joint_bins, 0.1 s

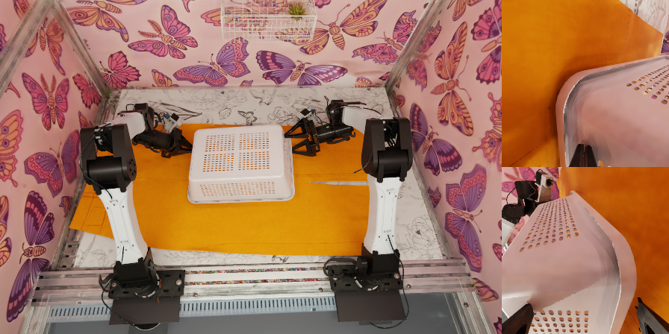R joints 3 136 99 -62 -71 -6, 416 -127 83, -9 94 -32, -2 -32 -95, 91. L joints 5 128 92 -51 53 4, 429 212 38, 7 -79 -60, -1 -61 80, 0. Camera -126 35 871, 50 -3 -87, -3 -100 1

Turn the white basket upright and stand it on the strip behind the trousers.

128 128 128 129 127 128 254 128 128 127 129 129 128 0
